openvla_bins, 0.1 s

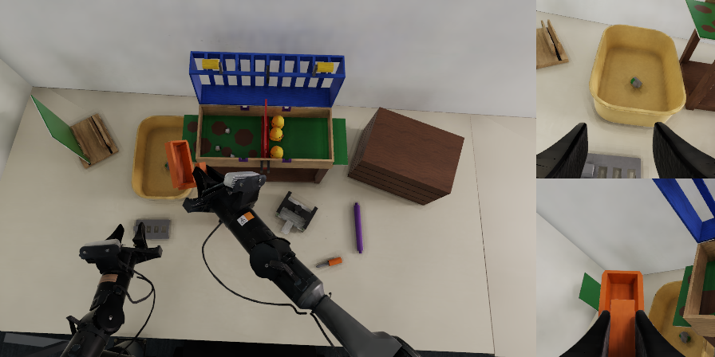R -133 -12 705, -63 -67 39, 62 -14 77, 16. L -316 117 823, -2 -69 72, 99 -9 -6, 43. Camera 1002, 3 -28 -96

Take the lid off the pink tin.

140 125 128 129 133 127 0 139 125 134 126 128 133 114
